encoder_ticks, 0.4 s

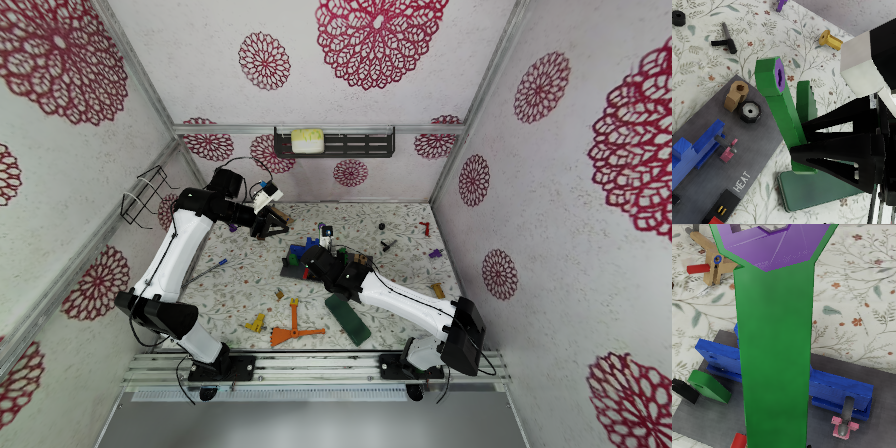R joints 57 82 70 -32 34 38, 288 -21 247, 81 20 -56, 16 -98 -13, 18. L joints -14 96 114 -77 50 30, 311 91 359, 11 -82 -56, -89 -34 32, 31. Camera -118 -61 887, 64 -1 -77, -1 -100 0
2702,2984,2846,1688,2435,2481,18,1891,3136,3349,1171,2619,2392,31

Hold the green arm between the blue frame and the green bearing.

2740,2985,2849,1827,2495,2381,0,1894,3138,3354,1153,2645,2400,30
